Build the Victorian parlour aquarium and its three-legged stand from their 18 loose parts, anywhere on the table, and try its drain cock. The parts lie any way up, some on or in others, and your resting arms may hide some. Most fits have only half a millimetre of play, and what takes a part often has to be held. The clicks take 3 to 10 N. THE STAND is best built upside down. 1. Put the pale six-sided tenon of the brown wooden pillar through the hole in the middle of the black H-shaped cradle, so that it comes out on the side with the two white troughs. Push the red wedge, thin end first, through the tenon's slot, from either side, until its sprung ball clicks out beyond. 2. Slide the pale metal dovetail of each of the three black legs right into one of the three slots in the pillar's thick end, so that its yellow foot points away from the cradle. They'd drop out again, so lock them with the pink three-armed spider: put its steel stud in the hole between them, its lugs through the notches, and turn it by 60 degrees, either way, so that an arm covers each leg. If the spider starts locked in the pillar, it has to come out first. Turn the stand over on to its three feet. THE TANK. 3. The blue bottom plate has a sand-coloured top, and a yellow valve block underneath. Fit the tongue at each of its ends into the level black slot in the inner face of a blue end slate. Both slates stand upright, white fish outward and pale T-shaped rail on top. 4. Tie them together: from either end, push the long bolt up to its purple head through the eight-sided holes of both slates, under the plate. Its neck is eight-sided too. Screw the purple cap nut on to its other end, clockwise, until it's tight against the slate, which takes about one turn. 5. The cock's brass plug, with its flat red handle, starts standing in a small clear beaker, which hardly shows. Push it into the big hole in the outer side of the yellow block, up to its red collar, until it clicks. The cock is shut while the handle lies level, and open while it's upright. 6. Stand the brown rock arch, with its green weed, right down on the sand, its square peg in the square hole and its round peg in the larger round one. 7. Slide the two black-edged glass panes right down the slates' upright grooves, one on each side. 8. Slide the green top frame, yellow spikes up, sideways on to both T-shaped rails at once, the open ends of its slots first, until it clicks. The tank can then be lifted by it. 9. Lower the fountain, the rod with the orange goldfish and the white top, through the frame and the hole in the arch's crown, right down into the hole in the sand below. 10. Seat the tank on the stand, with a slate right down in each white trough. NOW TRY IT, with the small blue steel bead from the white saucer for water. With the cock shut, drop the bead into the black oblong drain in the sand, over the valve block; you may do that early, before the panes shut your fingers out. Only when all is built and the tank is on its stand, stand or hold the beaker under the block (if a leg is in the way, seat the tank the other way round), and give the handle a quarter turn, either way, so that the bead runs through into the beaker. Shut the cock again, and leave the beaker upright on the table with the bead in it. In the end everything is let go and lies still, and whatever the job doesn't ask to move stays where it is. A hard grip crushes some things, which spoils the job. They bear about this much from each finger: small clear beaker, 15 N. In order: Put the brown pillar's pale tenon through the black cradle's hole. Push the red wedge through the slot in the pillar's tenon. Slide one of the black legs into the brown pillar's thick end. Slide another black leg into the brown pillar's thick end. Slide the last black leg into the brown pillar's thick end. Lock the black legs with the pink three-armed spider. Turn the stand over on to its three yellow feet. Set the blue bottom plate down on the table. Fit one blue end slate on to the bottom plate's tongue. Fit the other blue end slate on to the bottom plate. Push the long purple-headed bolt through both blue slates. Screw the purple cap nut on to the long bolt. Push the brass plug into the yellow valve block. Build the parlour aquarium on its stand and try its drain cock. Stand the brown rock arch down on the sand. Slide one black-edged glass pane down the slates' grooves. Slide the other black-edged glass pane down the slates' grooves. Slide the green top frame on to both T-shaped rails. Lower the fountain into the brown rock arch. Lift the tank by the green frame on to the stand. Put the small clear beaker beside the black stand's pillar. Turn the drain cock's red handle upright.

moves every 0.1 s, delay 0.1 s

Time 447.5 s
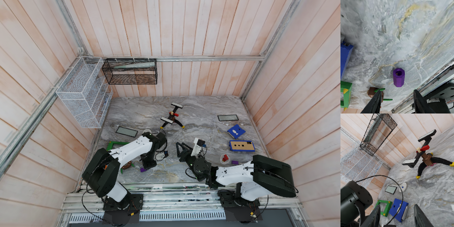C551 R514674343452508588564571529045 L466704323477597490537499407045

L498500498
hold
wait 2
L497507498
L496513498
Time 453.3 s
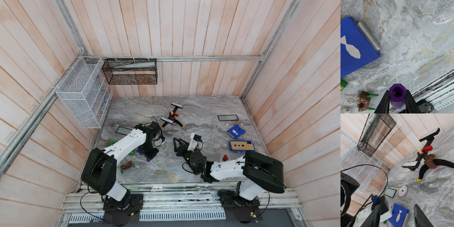C551 R510675351452508588564571528045 L473698335507599492577490437022

R496498504 L528482520497473483490
R496499502 L528481521496473482490
R496499502 L529480522496473482490
R496499503 L530479524496473481490
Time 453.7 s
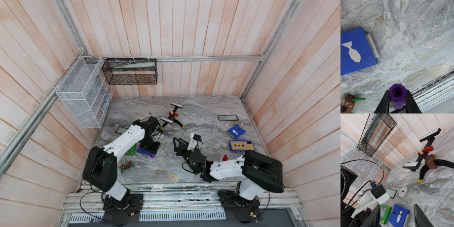C551 R510675351452508587564572528045 L478694340521597492589477460022

R496499503 L531478525496474480490
R496499503 L532477525495475480490
R497499502 L532476527494475479490
R497499502 L533475527494476479490
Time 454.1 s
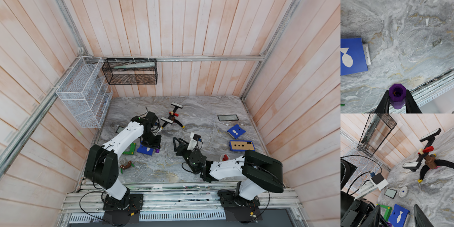C551 R509675351452508587564572528045 L483691345534594494592465481022

R498500502 L532474528493476478490
R498500502 L533473528492477477490
R498500502 L533471529492477477490
R498500502 L532471528492479477490
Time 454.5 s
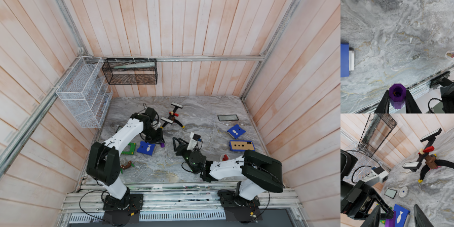C551 R509675351452508587564572529045 L490686353551586498586449509022

R498499502 L530472526493482479490
R498499502 L527473524494485480490
L522478518496490485490
L520479516497492486490
